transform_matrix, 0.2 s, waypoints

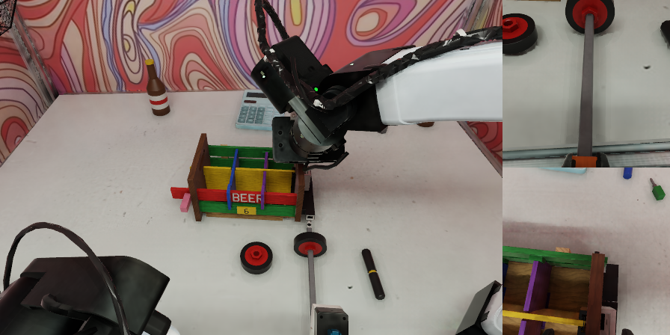R 305 -105 139, 66 1 -75, 1 -100 -1, 39. L 25 -105 32, 87 -7 -49, -8 -100 -1, 14. Camera -127 -34 495, 74 2 -68, 0 -100 -3
right matrix: 0.750 0.012 0.662 0.305 0.004 -1.000 0.014 -0.105 0.662 -0.008 -0.750 0.139; gripper: 0.039
left matrix: 0.492 -0.082 0.867 0.025 -0.046 -0.997 -0.068 -0.105 0.869 -0.006 -0.494 0.032; gripper: 0.014

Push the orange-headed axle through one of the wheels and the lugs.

right matrix: 0.708 -0.062 0.703 0.341 -0.049 -0.998 -0.039 -0.110 0.704 -0.007 -0.710 0.121; gripper: 0.040
left matrix: 0.489 -0.088 0.868 0.025 -0.046 -0.996 -0.075 -0.104 0.871 -0.003 -0.492 0.032; gripper: 0.000
